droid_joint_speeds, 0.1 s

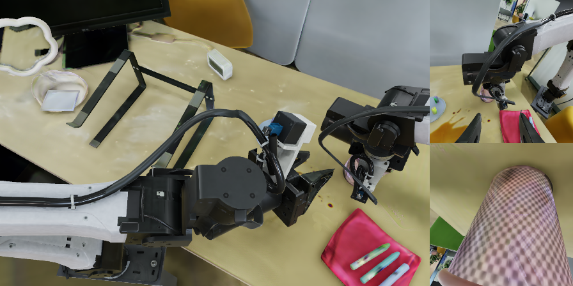R joints 56 115 88 -71 31 -98, 265 -161 88, 36 -38 -85, 44 87 -21, 14. L joints -81 66 45 5 -24 -25, 127 34 278, 54 -81 -24, -75 -59 31, 41. Camera -75 148 695, 48 8 -87, 9 -100 -4

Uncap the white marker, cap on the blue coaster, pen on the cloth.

[-0.03, -0.02, 0.29, -0.26, 0.00, -0.04, 1.00, 0.04, 0.09, -0.02, 0.10, 0.05, 0.03, 0.54]
